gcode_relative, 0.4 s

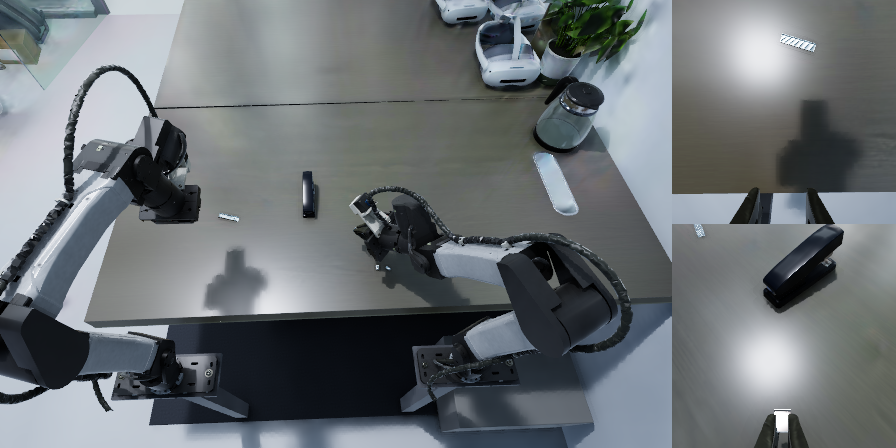R 296 -105 72, 54 61 -59, 76 -65 3, 9. L 265 252 200, 26 -1 -96, -1 -100 0, 28. Camera -150 -26 833, 52 -2 -85, -4 -100 1

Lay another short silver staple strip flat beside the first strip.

T1 G91 G1 X-22.2 Y5.3 Z8.6 A-7.3 B8.4 C-12.8 S4.5
T2 G91 G1 X0.0 Y0.0 Z0.0 A0.0 B0.0 C0.0 S27.2
